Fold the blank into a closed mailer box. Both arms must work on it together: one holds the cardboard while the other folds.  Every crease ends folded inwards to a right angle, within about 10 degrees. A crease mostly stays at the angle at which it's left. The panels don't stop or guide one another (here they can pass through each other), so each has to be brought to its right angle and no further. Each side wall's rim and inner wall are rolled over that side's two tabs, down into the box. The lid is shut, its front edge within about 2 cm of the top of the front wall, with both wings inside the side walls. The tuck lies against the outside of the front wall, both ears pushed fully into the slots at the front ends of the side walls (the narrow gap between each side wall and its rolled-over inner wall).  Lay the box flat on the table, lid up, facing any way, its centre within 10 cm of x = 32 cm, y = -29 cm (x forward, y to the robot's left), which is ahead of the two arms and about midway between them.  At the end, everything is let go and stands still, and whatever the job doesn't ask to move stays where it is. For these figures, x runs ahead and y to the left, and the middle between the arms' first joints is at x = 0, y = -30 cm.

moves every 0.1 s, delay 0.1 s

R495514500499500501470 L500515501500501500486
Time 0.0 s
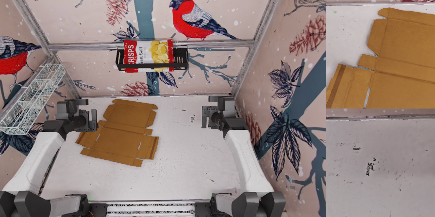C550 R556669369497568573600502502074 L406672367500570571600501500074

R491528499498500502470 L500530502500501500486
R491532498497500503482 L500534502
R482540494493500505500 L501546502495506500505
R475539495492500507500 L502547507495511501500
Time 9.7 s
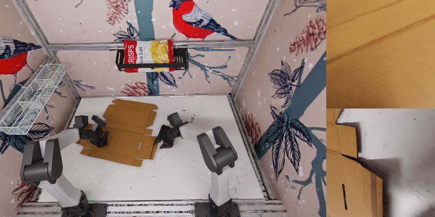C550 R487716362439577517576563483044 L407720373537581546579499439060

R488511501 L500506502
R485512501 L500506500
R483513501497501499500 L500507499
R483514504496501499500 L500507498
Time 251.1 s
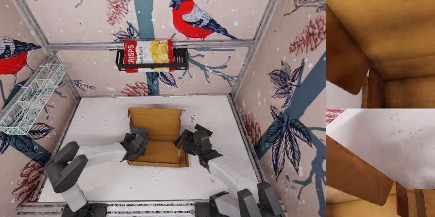C550 R518703357461557572579561494073 L453718362483567573594532492074

R501506494496500499500 L498502499
R500504496 L498502499
R500502498 L498502499
L498502499
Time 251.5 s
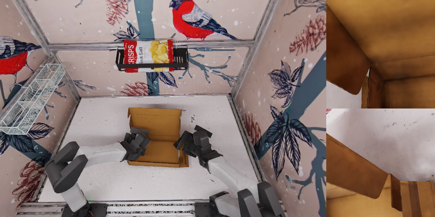C550 R519705355461560570579560492073 L453718362483567573594532492074

L498502499
L498502499
L498502499
L498502499
L498502499
L498502499
L498502499
L498502499
L498502499
L498502499
L498502499
L498502499
L499502499
L498502499
L498502499
L498502499
R499499504502500501500 L498502499
R498499507504501501500 L498502499
R497501506504501501500 L498502499
R497505504 L498502499
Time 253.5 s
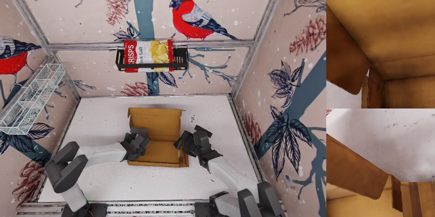C550 R518704356461559571579561493073 L453718362483567573594532492074

R497510501 L499502499
R497515499 L498502499
R498519497497500499500 L498502499
R499521494496500499500 L498502499
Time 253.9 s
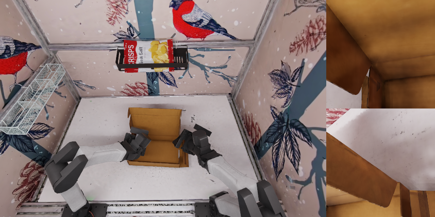C550 R517702358461556573579562495073 L453718362483567573594532492074

R500522493495500499500 L498502499
R501522492495500499500 L498502499
R501523492495500499500 L498502499
R502523491495500499500 L498502499
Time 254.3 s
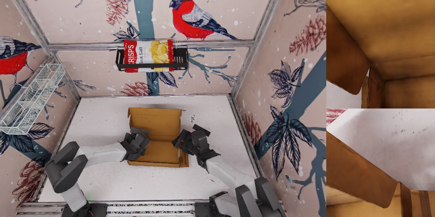C550 R516703358461556573579562495073 L453718362483567573594532492074

R502523491495500499500 L498502499
R503523491495500499500 L498502499
R503524490494500498500 L498502499
R503524489494500498500 L498502499
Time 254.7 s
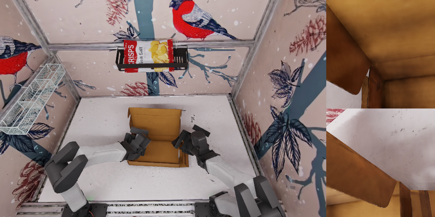C550 R516704358460556573578562495073 L453718362483567573594532492074

R502524487493498498500 L498502499
R502526484493497497500 L498502499
R508526482491496495500 L498502499
R514526481490495492500 L498502499
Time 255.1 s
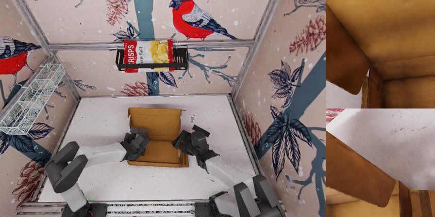C550 R516705358460556573578562495073 L453718362483567573594532492074

R525527479489498486500 L498502499
R534527478487500480500 L498502499
R535520482489501476500 L498502499
R538519485490503471500 L498502499
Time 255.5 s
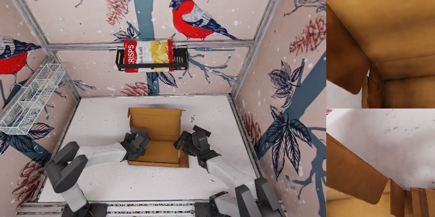C550 R518706357463559572582557496073 L453718362484567573594532492074

R534518490493503472500 L498502499
R530514494496502473500 L498502499
R520511497498501477500 L498502499
R515509500499500480500 L498502499
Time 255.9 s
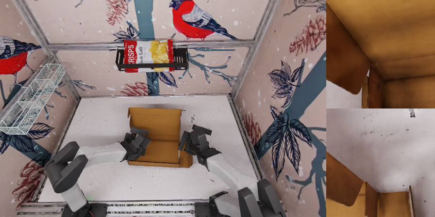C550 R527707357481567571593536491073 L453718362484567573594532492074

R509512501498500484500 L498502499
R506517500497500486500 L498502499
R501519498496499489500 L498502499
R498516497497498492500 L498502499
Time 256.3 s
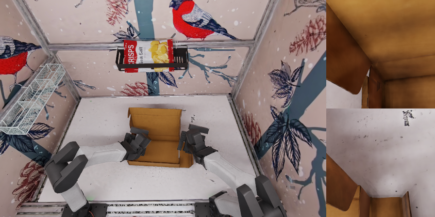C550 R528708358490568573597524491073 L453718362484566573594532492074

R496516496496497495500 L498502498
R494517495495496498500 L498502498
R492518494495495500500 L498502498
R492517494495495501500 L498502498
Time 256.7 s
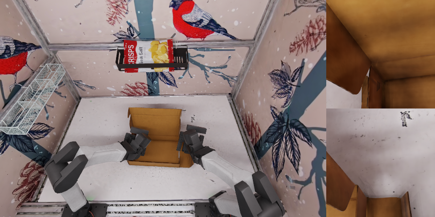C550 R528709358493568573598520490073 L453718362483566573594532492074

R494517492494495500500 L498502498
R495520490493495500500 L498502498
R495519490494495500500 L498502498
R495519490494495500500 L498502498
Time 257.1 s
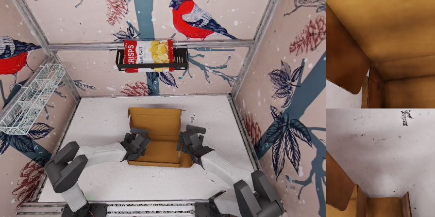C550 R527709358493568573598520491073 L453718362483566573594532492074

R495519490494496500500 L498502498
R495519490494496500500 L498502498
R495519490494495500500 L498502498
R496519490493496499500 L498502498
R497519491493496499500 L498502498
R497519490493496500500 L498502498
R497519489493496500500 L498502498
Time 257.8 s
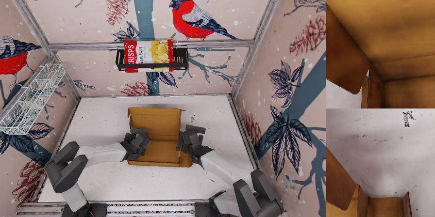C550 R527709359493568573598520491073 L453718362483566573594532492074

R497519489493496500500 L499502498
R497519489493496500500 L499502498
R497519488493496500500 L499502498
R498519488493496500500 L499502498
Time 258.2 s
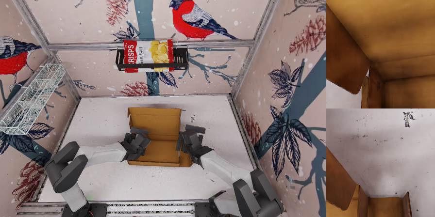C550 R527709359493567573598520492073 L453718362483566573594533492074

R498519488493496500500 L499502498
R498519488493496500500 L499502498
R500518485490496499500 L499502498
R502517481488496498500 L499502498
R501513483489496498500 L499502498
R501509485489496498500 L499502498
R502507486489496498500 L499502498
R503504487490497498500 L499502498
R503501489492497498500 L499502498
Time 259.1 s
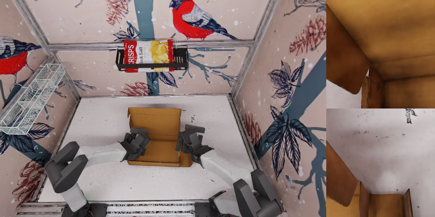C550 R526709358492570571598519492073 L453718362483566573594533492074

R503498490494497499500 L499502498
R504495492496497499500 L499502498
R504491494498496500500 L499502498
R506490496500497500500 L499502498
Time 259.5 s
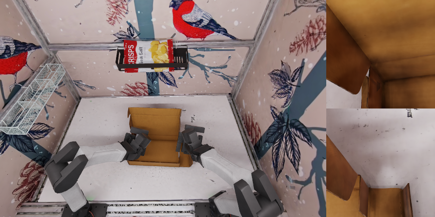C550 R527709356491573568598518493073 L453718362483566573594533492074

R507488499501497501500 L499502498
R508492501502498501500 L500502498
R508495502502499501500 L499502498
R505500502502499501500 L499502498
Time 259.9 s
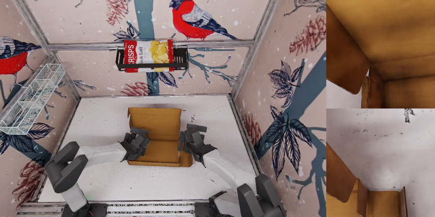C550 R528707357490571570598520493073 L453718362483566573594533492074

R503504502502499501500 L499502498
R501508501 L500502498
R501513499 L499502498
R501516497 L499502498
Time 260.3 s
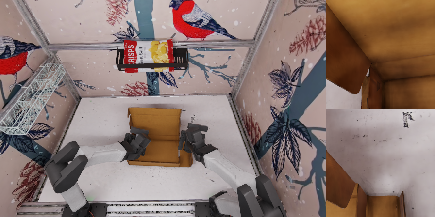C550 R529707358490569571598521493073 L453718362483566573594533492074

R501518496 L499502498
R500519495498499499500 L499502498
R500519495 L499502498
R501515496 L499502498
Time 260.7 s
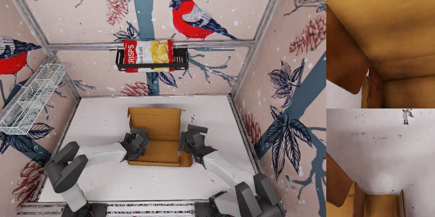C550 R529710358490569572598521493073 L453718362483566573594533492074

R500514494497499499500 L500502498
R500514493497499499500 L500502498
R501515492496499499500 L499502498
R501516491496499499500 L499502498
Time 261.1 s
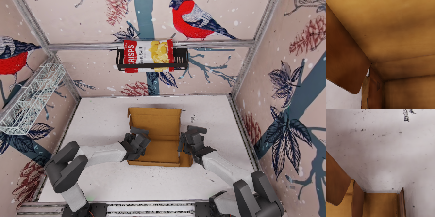C550 R528711358490570571598521493073 L453718362483566573594533492074

R502514491496499499500 L499502498
R502513492497499499500 L499502498
R501511493497499499500 L499502498
R501511493497499499500 L499502498
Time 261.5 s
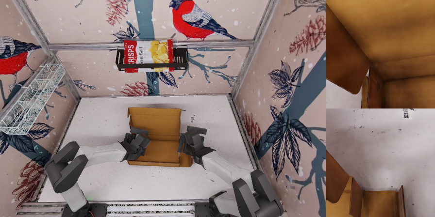C550 R529712357490570570598520493073 L453718362483566573594533492074

R501511493497499499500 L500502498
R501511494497499499500 L500502498
R501509494 L499502498
R501506496 L499502498
L499502498
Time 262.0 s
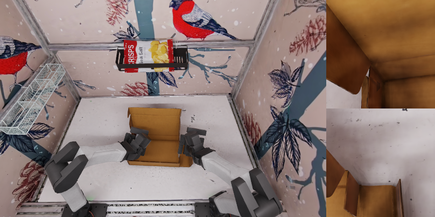C550 R529715356491572569598519493073 L453718362483566573594533492074

L499502498
L499502498
L499502498
R498499502501501501500 L500502498
R496499503502502501500 L499502498
R494501502501502500500 L499502498
